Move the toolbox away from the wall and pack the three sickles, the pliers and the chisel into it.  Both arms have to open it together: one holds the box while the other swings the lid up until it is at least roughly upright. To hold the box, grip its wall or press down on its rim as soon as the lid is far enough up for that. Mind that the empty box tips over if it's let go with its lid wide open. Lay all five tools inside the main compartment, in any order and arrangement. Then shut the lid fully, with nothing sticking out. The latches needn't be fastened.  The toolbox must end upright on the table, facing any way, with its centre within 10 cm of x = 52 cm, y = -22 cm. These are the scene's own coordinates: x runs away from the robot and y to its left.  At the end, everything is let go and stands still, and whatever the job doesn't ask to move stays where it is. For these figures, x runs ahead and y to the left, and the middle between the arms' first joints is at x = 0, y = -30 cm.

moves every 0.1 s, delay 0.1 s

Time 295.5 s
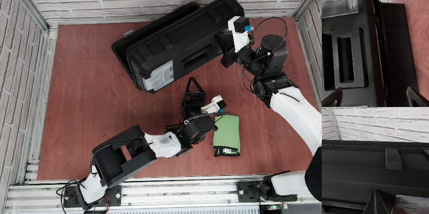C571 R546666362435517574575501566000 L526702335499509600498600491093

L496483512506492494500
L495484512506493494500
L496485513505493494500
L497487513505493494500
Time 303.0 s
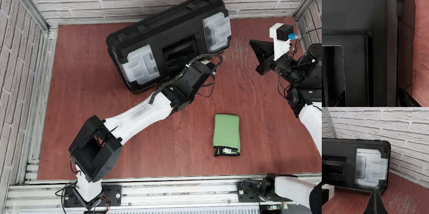C571 R572663354437517576577501564000 L516694349501557582532578445068

R498501490499496500500 L487488492476498484490
R498500492 L486489496476497484490
R499499493 L488491501477496484490
R500499493 L491492506478495484490
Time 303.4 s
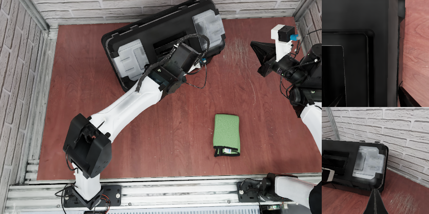C571 R572663353435517574575501566000 L511692349510577564540555427068

R501500494 L494495509479494484490
R501501496 L495497509479494483490
R501503498 L497496505486493487490
R500503500 L497499504487493488490
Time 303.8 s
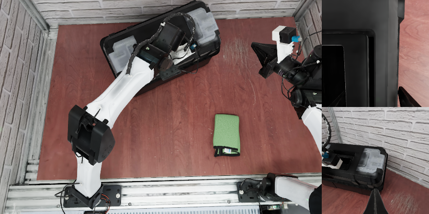C571 R572663351434517573575501567000 L509691352521586546546533417068

L498501502487493490490
L499503502486494490490
L500503500488494492490
L500503500489494493490
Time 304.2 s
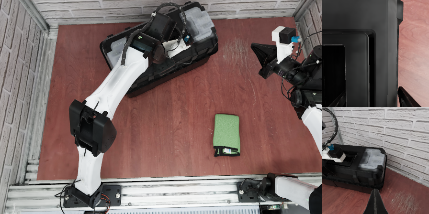C571 R572663351434517573575501567000 L507691354528589537548520415067

L500505500488494493490
L500506500486494492490
L500508501486494492490
L500507499488494493490
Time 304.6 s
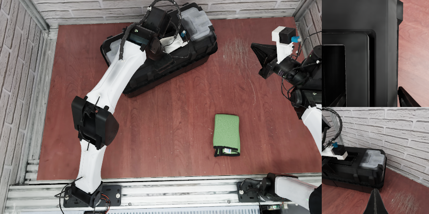C571 R572663351434517573575501567000 L506691356532590530550511414067

L501506497491494495490
L503506495493495496490
L505505495493496496490
L506505495494496497490
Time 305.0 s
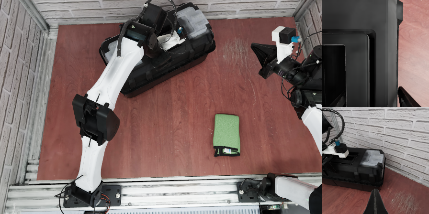C571 R572663351434517573575501567000 L505691357532590528552508415067

L506505494494496497490
L506505494495497497490
L506505494495497497490
L506505494495497497490
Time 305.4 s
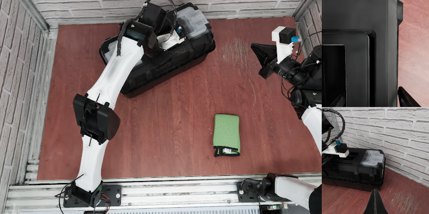C571 R572663351434517573575501567000 L505691357533590527553507415067

L506505494495498498490
L506504495496499498490
L505504495497500499490
L504504496
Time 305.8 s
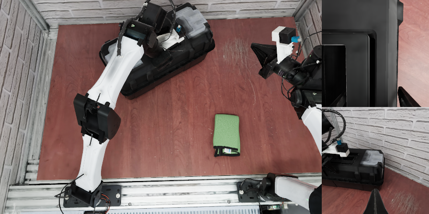C571 R572663351434517573575501567000 L506691357533591526556504417067

L504503496
L503503497
L502503497
L499501501501502501525
L497498504503503502525
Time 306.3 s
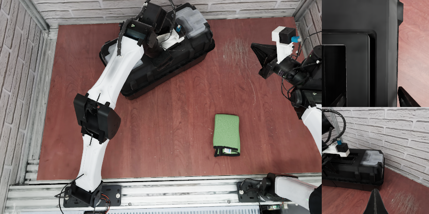C571 R572663351434517573575501567000 L506691357534590526557503418069

L496490504509503506522
L490485501514504513500
L487479498518504518500
L485470496522504521500
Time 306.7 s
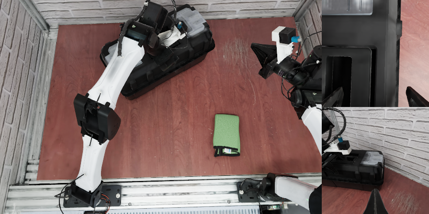C571 R572663351434517573575501567000 L509690359535588533558507419091

L486462494525504522500
L485462492526503524500
L487471488522503523500
L487480487517502521500
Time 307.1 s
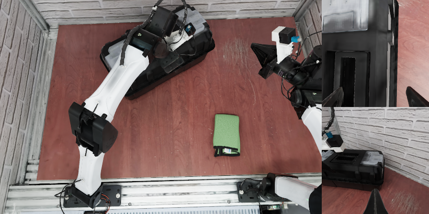C571 R572663351434517573575501567000 L512681355528582549556528422091

L486487488513502519500
L483490490510501518500
L481491493508501517500
L481491493507501516500
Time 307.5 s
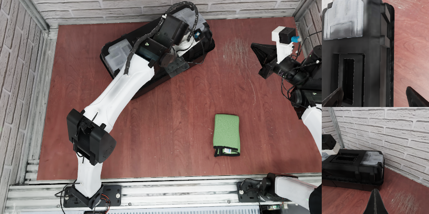C571 R572663351434517573575501567000 L515680352524580555554536424091

L481491491507501515500
L482491489507501515500
L483490488507501515500
L484489489507501514500
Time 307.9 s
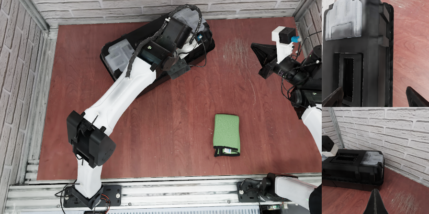C571 R572663351434517573575501567000 L516679351522579557553539425091

L482491491506501514500
L480493494505501514500
L479494496504501514500
L479495496504501514500
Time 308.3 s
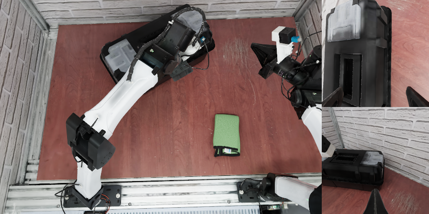C571 R572663351434517573575501567000 L516678349522578558553541425091

L479495496504501513500
L479495496504501513500
L481495496503502513500
L485497497503502511500
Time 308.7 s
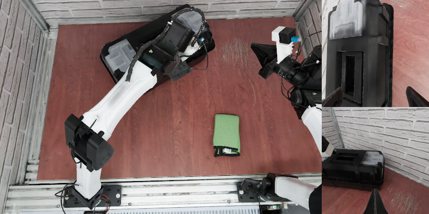C571 R572663351434517573575501567000 L514677349519578560552544426091

L489500498502501509500
L493502499501501506500
L496502500500500503500
L499502500
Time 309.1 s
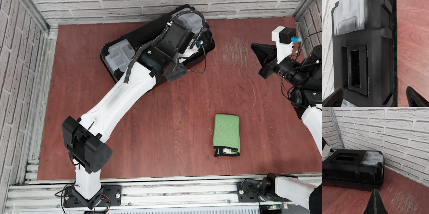C571 R572663351434517573575501567000 L511677348513578561547549426091

hold
hold
hold
hold
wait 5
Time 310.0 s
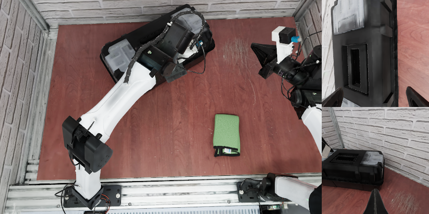C571 R572663351434517573575501567000 L511677348513578561547549427091

hold
hold
hold
hold
